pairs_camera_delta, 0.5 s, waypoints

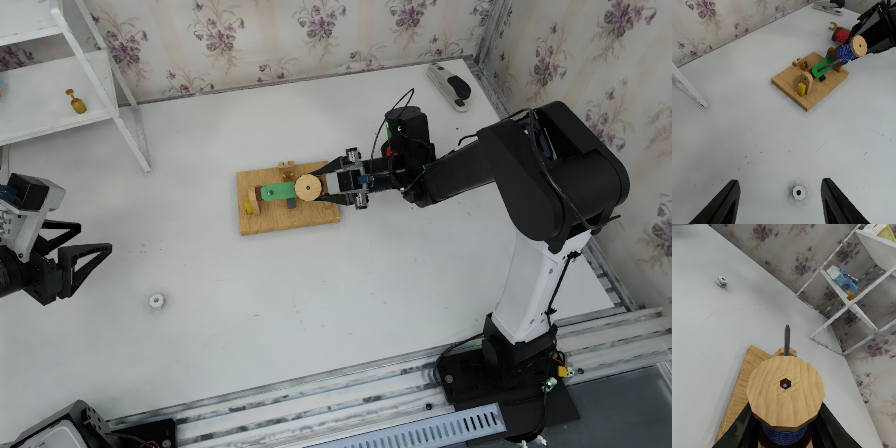R -40 -65 745, -98 16 14, -18 -98 -10, 36. L -338 22 584, 46 -31 83, 84 46 -29, 60. Camera 712, 0 -54 -84

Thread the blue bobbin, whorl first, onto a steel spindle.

R: position x=-1 y=-1 z=+13 rotation rx=+0.4 ry=-0.2 rz=-0.1 grip=-36 | L: position x=+0 y=+0 z=+0 rotation rx=-0.1 ry=-0.1 rz=+0.0 grip=+1
